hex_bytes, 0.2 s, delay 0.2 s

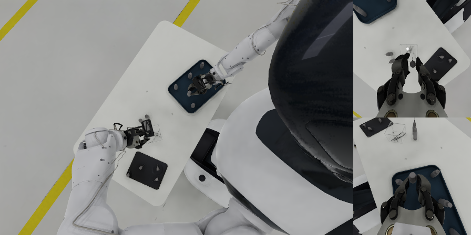R 78 871 297, -74 53 -40, -48 -1 88, 19. L -140 792 52, 52 84 16, 30 0 -96, 14. Camera 972, 0 98 18, 100 0 0

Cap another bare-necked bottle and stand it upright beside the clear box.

9497DF98976B80085DFFF8E677D8649B39EB684FFF
